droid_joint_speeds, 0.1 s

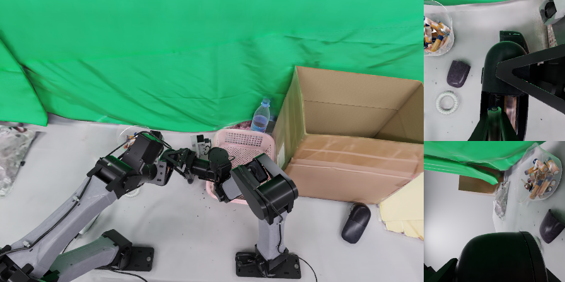R joints 33 109 34 71 -42 79, 293 100 137, 26 96 -5, 12 -8 -99, 77. L joints -30 58 54 -54 -8 -20, 236 127 176, 50 -12 -86, -15 -99 5, 13. Camera -109 -40 877, 55 0 -84, 4 -100 2

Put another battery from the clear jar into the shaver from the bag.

[0.00, 0.00, 0.00, 0.00, 0.00, 0.00, 0.61, 0.01, -0.02, -0.01, -0.01, 0.01, 0.01, 1.00]
